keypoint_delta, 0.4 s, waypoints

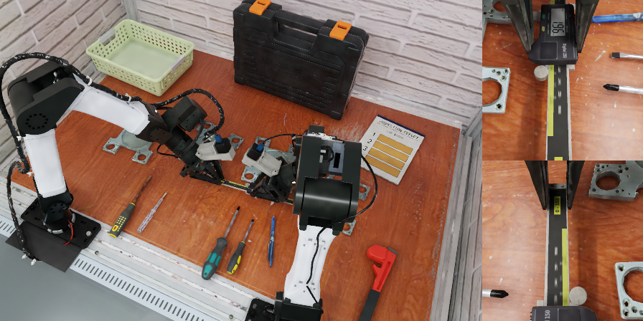R 39 841 542, -73 68 11, 29 16 94, 37. L -58 839 569, 67 66 -32, -30 -16 -94, 16. Camera 882, 0 80 60, 100 0 0

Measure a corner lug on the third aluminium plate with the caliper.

R498521504505502516495497486 L499521504504502515495498485
